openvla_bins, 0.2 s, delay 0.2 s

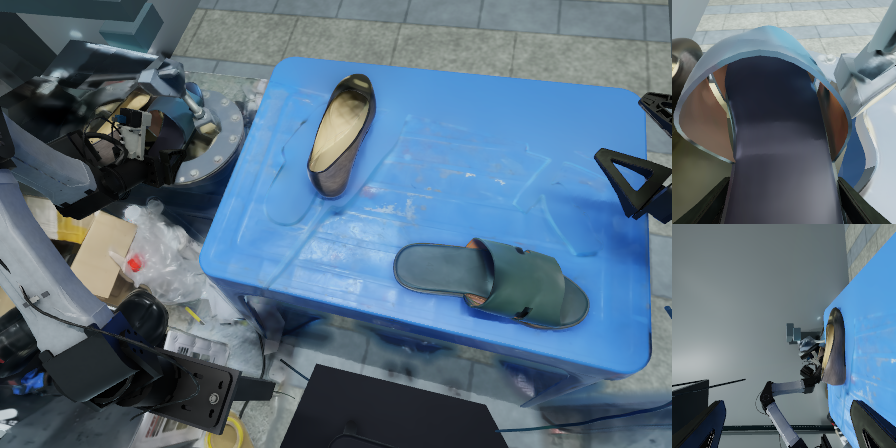R 309 -95 425, -67 -64 39, 13 41 90, 91. L -356 -155 847, 38 -53 76, 92 28 -26, 72. Camera 708, -13 -39 -91

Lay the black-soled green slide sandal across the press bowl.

128 128 128 128 128 128 255 128 128 128 128 128 128 86
